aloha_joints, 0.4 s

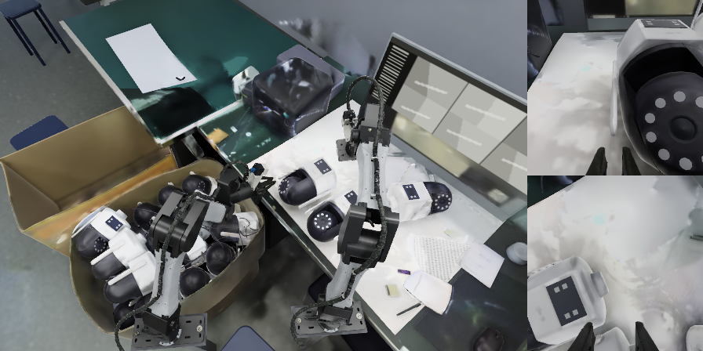R joints -16 106 103 -57 -8 -18, 449 -339 214, 51 -1 -86, 5 -100 4, 33. L joints -26 128 64 48 37 9, 444 -101 78, 43 -88 -22, -90 -44 2, 14. Camera -126 -44 981, 55 -3 -83, -7 -100 -1
[-0.458, 2.240, 1.117, 0.845, 0.638, 0.149, 0.15, -0.286, 1.851, 1.805, -1.000, -0.138, -0.308, 0.35]

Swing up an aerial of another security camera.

[-0.458, 2.240, 1.117, 0.845, 0.638, 0.149, 0.16, -0.202, 2.112, 2.160, -1.346, -0.090, -0.214, 0.37]
